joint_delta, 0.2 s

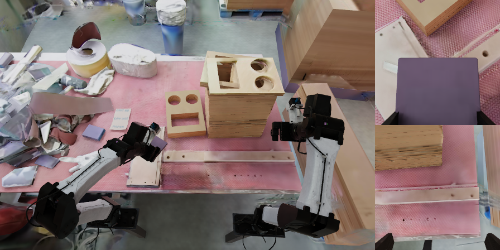R joints -13 78 98 -84 -5 -12, 276 -360 284, 46 -2 -89, 0 -100 2, 95. L joints -26 71 49 -37 4 4, 275 162 111, 45 -29 -85, -53 -85 1, 72. Camera -137 -6 954, 54 2 -84, 5 -100 1

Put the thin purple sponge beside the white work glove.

L574490485493484481495
